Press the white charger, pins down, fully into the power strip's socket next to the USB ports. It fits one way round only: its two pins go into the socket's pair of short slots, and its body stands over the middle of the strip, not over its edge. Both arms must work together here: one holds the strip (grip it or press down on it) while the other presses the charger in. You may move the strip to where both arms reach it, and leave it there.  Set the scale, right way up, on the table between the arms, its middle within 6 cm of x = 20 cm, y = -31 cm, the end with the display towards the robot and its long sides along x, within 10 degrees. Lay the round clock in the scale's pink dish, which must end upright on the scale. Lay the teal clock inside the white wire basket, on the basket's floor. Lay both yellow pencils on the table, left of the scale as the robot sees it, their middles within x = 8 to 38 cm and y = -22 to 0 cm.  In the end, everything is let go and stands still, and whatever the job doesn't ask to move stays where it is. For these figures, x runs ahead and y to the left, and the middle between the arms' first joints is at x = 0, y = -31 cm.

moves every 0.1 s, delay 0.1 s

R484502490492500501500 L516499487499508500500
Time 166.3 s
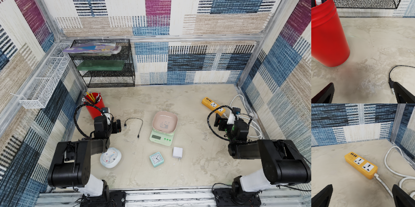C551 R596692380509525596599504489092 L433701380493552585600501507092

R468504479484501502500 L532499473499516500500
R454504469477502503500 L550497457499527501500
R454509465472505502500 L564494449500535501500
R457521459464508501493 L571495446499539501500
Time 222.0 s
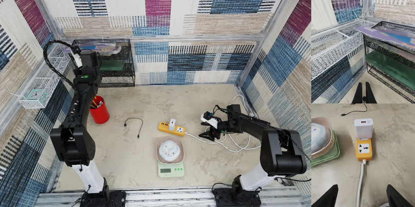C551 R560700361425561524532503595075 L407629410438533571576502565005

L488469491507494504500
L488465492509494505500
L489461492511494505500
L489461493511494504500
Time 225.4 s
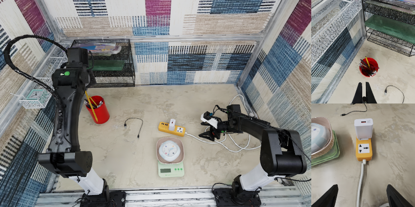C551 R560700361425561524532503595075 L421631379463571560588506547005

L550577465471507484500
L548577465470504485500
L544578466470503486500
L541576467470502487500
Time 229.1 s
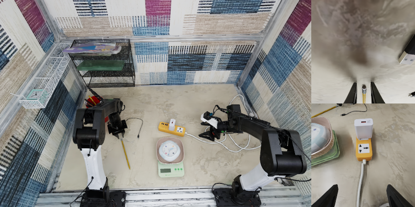C551 R560700361425561524532503595075 L446720363505598480593502535021

L500464501502500501500
L499455500510503507505
L498451500520505513505
L498458497534507521510
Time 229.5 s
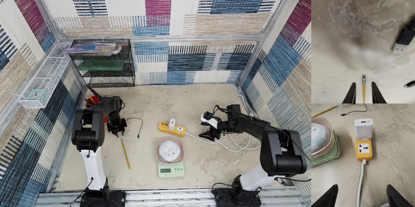C551 R560700361425561524532503595075 L447714363503599483594503534025

L495469497544506527508
L486481510553500528512
L478482529561495526508
L471483547561491521510
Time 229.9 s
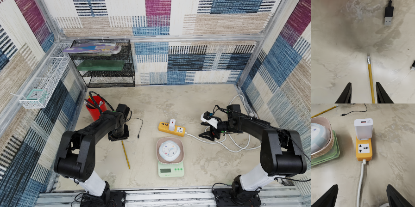C551 R560700361425561524532503595075 L446708354479595525596515525040

L468481556560489517506
L469478561556489514507
L470475560552490512505
L469473559548489511506
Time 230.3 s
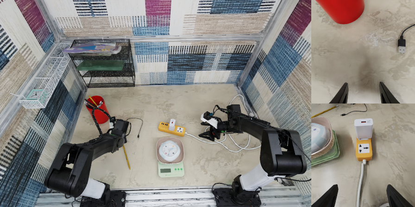C551 R560700361425561524532503595075 L439712361465575556592516536049

L468474555545488510500
L467473552543486511507
L466472550543485511505
L467474548540486509500
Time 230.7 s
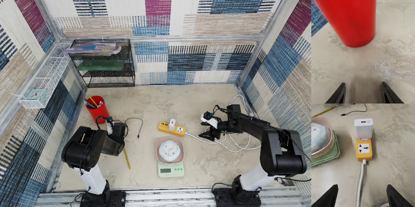C551 R560700361425561524532503595075 L430717373452552571587514548057

L468474546537487507500
L477473533528491504500
L486474518519495503500
L493477507512497502500
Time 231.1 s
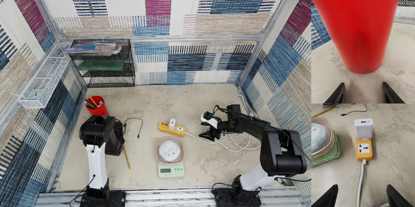C551 R560700361425561524532503595075 L422717384443530576581506559058

L495480505510497501500
L495484503508497501500
L495485503507497501500
L496488503506497501500
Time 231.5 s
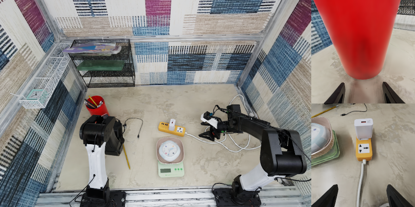C551 R560700361425561524532503595075 L422714385442526577581504559058

L497491502505498500500
L498494502503499500500
L499498501
hold
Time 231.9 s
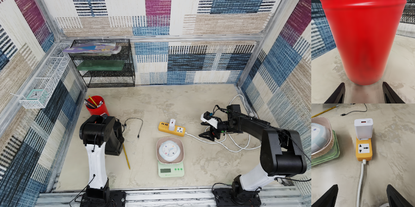C551 R560700361425561524532503595075 L421712385440522577579501561058

hold
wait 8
L497501506
L492501511
L489502514
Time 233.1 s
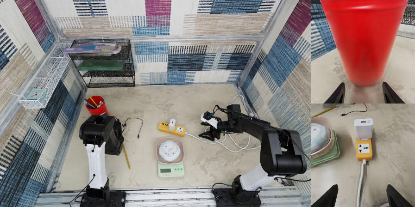C551 R560700361425561524532503595075 L420711386440521577579501561058

L490503514
L493505512
L494504512498502500500
L493504511
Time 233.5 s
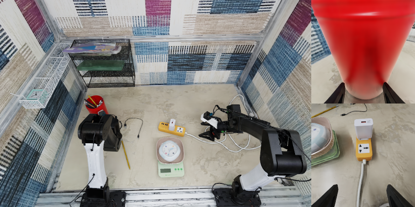C551 R560700361425561524532503595075 L417711391439521577578500562058

L492504511
L492504511
L493504511
L496504508
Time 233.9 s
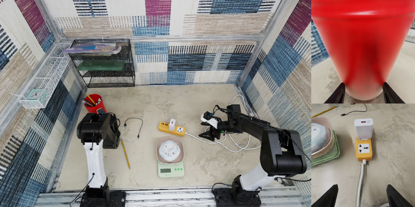C551 R560700361425561524532503595075 L414711394439521576578500562058

L499504504
L501504501
L501504501
L501504501
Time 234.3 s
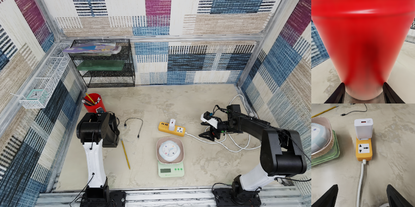C551 R560700361425561524532503595075 L413711395439521576578501562058

L501503501
L501502500
hold
hold
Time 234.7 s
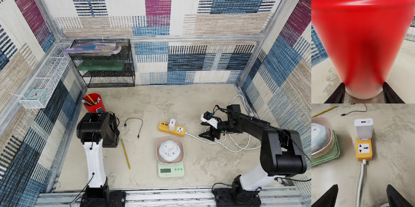C551 R560700361425561524532503595075 L413712396439522576579501562058

hold
L508497489
L516495478
L513478468499499498500
L506452468501498497500
L492424470504495496495
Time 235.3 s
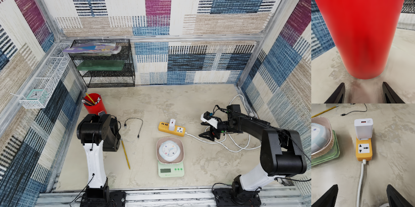C551 R560700361425561524532503595075 L416713389442528576580506559058

L483418468502493494495
L478430462495492493493
L478444458489493492500
L481456463485495491493
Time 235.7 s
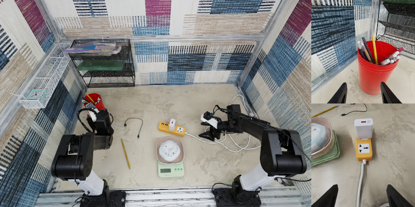C551 R560700361425561524532503595075 L410678379437523574576496565050

L483458469484496491495
L485466479484495490493
L487472485485495489500
L489483498486495488493
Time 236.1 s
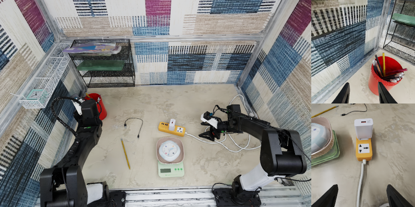C551 R560700361425561524532503595075 L404660375436534569573496569041

L490489508487494487495
L492503527488493487492
L493512539489492487494
L494522553490491488492
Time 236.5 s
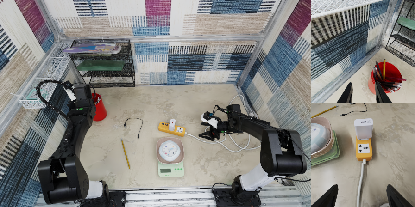C551 R560700361425561524532503595075 L400656384437549561568497573032

L494524562492490489494
L495524563494489490492
L495523558495489492494
L497525537496491494500
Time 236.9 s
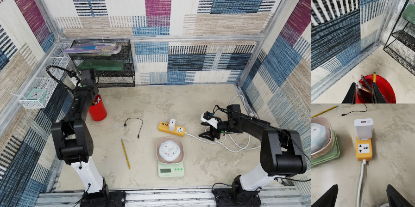C551 R560700361425561524532503595075 L397666408439560551562497578022

L498527519497493497500
L500519501498494499500
L501506499501496500500
L501497498502496501500
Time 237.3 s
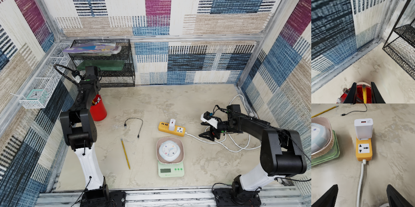C551 R560700361425561524532503595075 L396674413439565546559498581021

L501496498502497502500
L501496498502497502500
L501496498502497502500
L501496498501497502500
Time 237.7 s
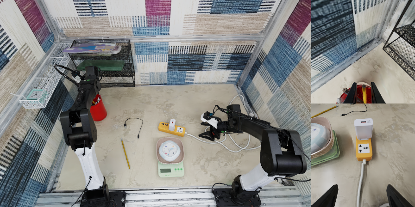C551 R560700361425561524532503595075 L396674413439564546558497581021

L501497498
L500497499
L499498499
L499498499
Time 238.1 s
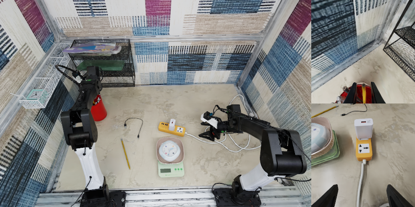C551 R560700361425561524532503595075 L396673413437563545556497583021

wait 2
L501503500
L501507500
L501511500
L501512501
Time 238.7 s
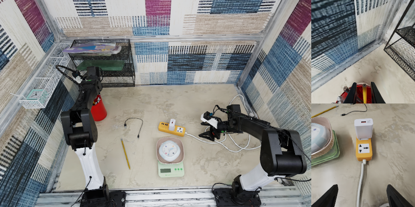C551 R560700361425561524532503595075 L396675413437563545556498583021

L500510503
L499509504
L499511505
L498513504
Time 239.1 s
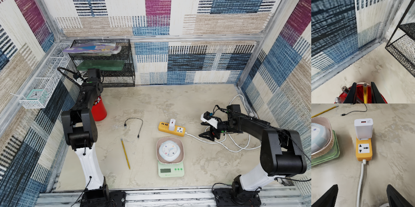C551 R560700361425561524532503595075 L396677413437563545556498583021

L498511504
L498510503
L498508503
L498509502
